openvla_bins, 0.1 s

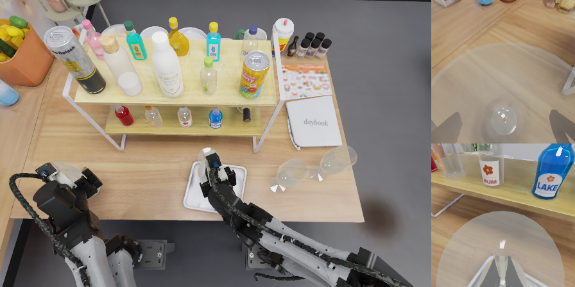R -21 58 700, -37 -67 65, 92 -35 16, 8. L -428 109 694, -54 -38 75, 77 -58 26, 93. Camera 828, 2 -38 -93

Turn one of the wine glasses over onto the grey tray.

127 128 128 129 128 126 0 128 128 128 128 127 128 255
